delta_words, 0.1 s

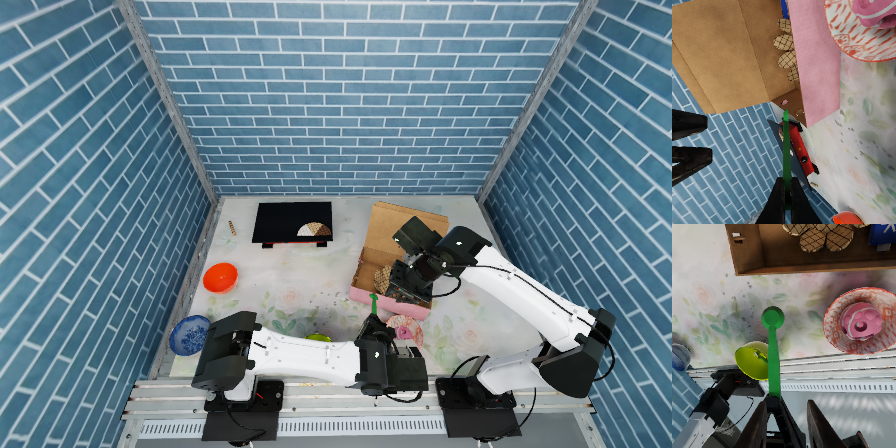R 151 656 318, -36 93 1, 88 34 -34, 29. L 100 695 273, 12 49 86, -33 84 -43, 5. Camera 889, 1 77 64, 100 -1 0

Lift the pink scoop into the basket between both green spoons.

R right 6 down 9 away 7 tipaway 2 tipright 3 open 1 L left 49 up 2 near 10 tipnear 6 ccw 3 tipleft 1 close 5
